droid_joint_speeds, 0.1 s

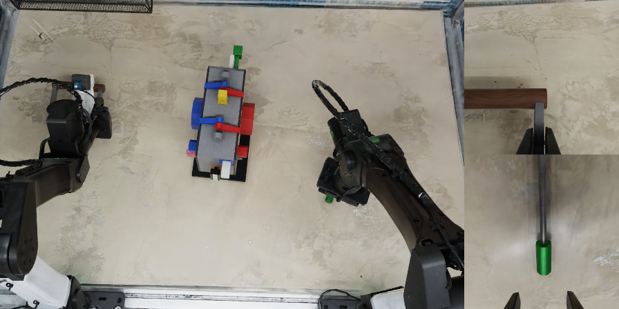R joints 14 92 58 -57 -2 35, 254 -234 64, -3 2 -100, -36 -93 -1, 39. L joints 0 103 39 31 2 3, 445 302 58, 83 -3 -55, -5 -100 -2, 8. Camera 33 -11 1002, 30 0 -95, 3 -100 1

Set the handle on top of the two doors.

[0.00, 0.00, 0.00, 0.00, 0.00, 0.00, 0.58, 0.00, 0.00, 0.00, 0.00, 0.00, 0.00, 1.00]
